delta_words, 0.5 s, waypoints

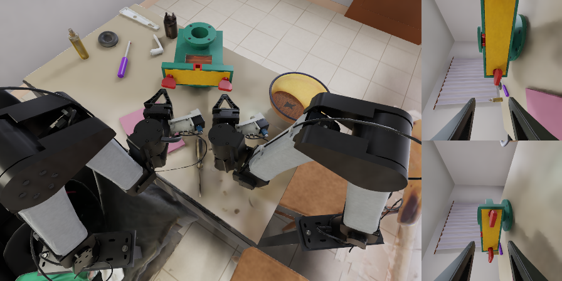R 58 498 376, 1 9 100, 4 100 -9, 55. L -109 486 378, 3 7 100, 2 100 -7, 55. Camera 605, 4 89 46, 100 -4 0

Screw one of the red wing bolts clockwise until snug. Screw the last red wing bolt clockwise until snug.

R right 5 up 7 near 6 cw 1 open 1 L down 5 near 3 tipnear 1 tipright 1 open 1
